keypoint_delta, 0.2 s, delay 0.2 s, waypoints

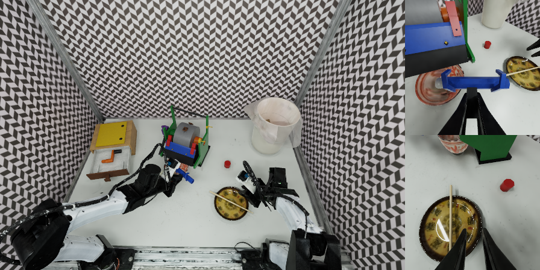R 165 818 354, -57 71 42, 56 -3 82, 26. L -114 779 394, 59 57 57, 73 -8 -68, 16. Camera 887, -1 78 63, 100 1 0

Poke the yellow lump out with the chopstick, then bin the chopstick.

R504499461498499491490502486 L500499501488503510511500488
